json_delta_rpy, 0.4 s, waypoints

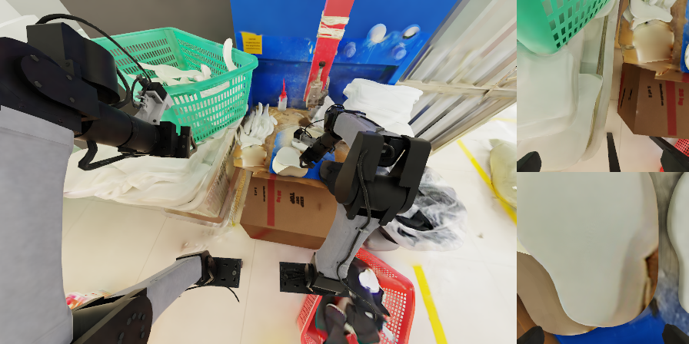R 438 -191 54, 15 23 -96, 78 -62 -3, 91. L 274 218 311, 49 0 -87, 0 -100 0, 92. Camera 47 -17 583, 51 7 -86, 6 -100 -4

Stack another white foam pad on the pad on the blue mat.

{"right": {"position": {"x": 0.1, "y": -2.0, "z": -28.0}, "rotation": {"roll": 1.0, "pitch": 1.5, "yaw": 0.3}, "grip": 1.00}, "left": {"position": {"x": -0.1, "y": -0.1, "z": 0.1}, "rotation": {"roll": 0.0, "pitch": 0.0, "yaw": -0.1}}}
